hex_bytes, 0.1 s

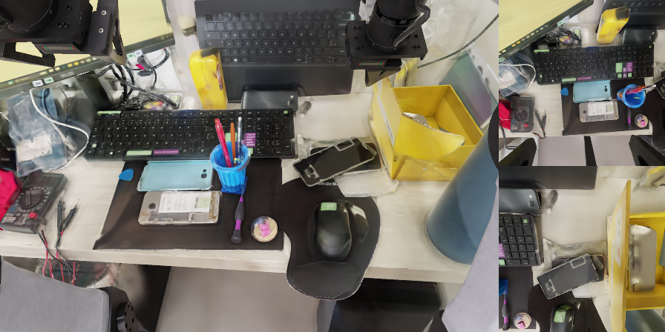R 176 345 466, 0 96 27, 100 0 -2, 0. L -219 228 379, 5 88 47, 100 -2 -8, 92. Camera 530, -4 77 64, 100 5 0

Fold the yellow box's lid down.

7E48538218017F07FBFFF800800800800800800001
